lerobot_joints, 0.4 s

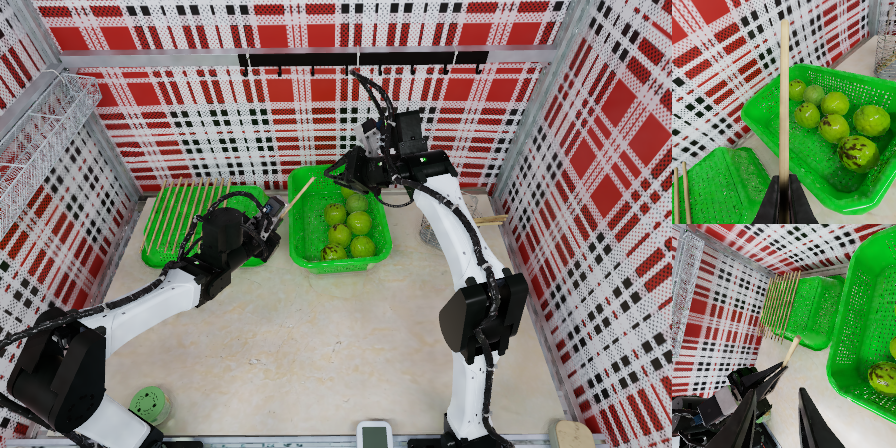R joints 15 114 123 -48 -42 33, 468 -65 346, 39 80 -46, 26 -58 -78, 30. L joints -28 92 60 13 0 23, 439 68 235, 83 -45 -33, -55 -75 -36, 6. Camera -125 -70 903, 64 0 -77, -1 -100 -1
{"right_j1.pos": 15.1, "right_j2.pos": 113.9, "right_j3.pos": 122.9, "right_j4.pos": -47.9, "right_j5.pos": -41.6, "right_j6.pos": 32.8, "right_grip.pos": 32, "left_j1.pos": -28.3, "left_j2.pos": 91.5, "left_j3.pos": 60.3, "left_j4.pos": 12.6, "left_j5.pos": 0.4, "left_j6.pos": 22.6, "left_grip.pos": 6}

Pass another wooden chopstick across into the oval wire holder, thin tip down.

{"right_j1.pos": 15.5, "right_j2.pos": 114.5, "right_j3.pos": 125.1, "right_j4.pos": -50.1, "right_j5.pos": -42.5, "right_j6.pos": 35.1, "right_grip.pos": 32, "left_j1.pos": -29.2, "left_j2.pos": 88.1, "left_j3.pos": 58.8, "left_j4.pos": 15.6, "left_j5.pos": 2.0, "left_j6.pos": 24.3, "left_grip.pos": 0}
